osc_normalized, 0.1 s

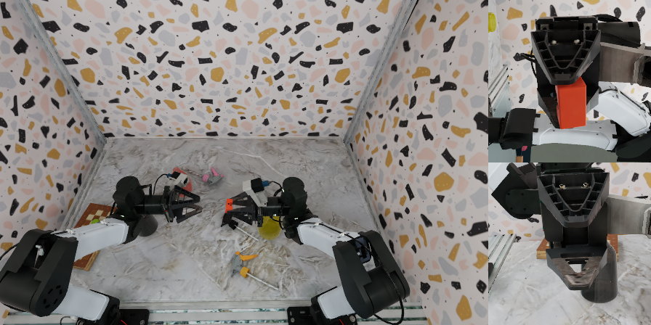R 255 -39 219, 1 100 -3, 100 -1 -6, 36. L 261 60 224, 0 -100 0, 2 0 100, 53. Camera -129 -60 874, 65 -2 -76, -2 -100 1

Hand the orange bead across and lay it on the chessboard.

[0.002, 0.000, 0.002, 0.000, 0.000, 0.000, 1.00, 0.000, 0.000, 0.000, 0.000, 0.000, 0.000, -0.16]
